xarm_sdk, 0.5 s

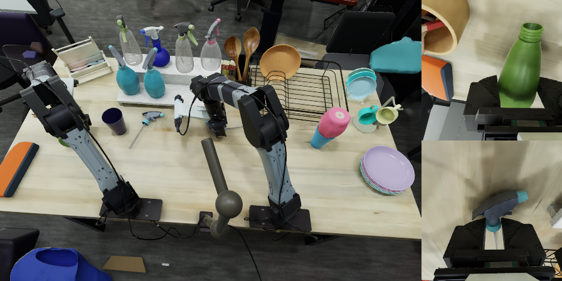R 337 -40 18, 4 -22 -97, 99 15 0, 28. L 257 536 35, -33 3 -94, 20 -98 -10, 66. Camera -186 -20 849, 49 2 -87, 7 -100 1
right.set_servo_cartesian([336.5, -40.3, 18.0, 179.7, 13.0, 98.9])
right.set_gripper_position(258)
left.set_servo_cartesian([257.1, 535.7, 35.2, -173.9, 18.4, 13.3])
left.set_gripper_position(601)

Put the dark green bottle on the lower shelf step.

right.set_servo_cartesian([345.5, 1.3, 142.0, 168.4, -13.0, 84.7])
right.set_gripper_position(0)
left.set_servo_cartesian([277.4, 434.2, 178.8, -185.5, -14.0, 2.6])
left.set_gripper_position(234)
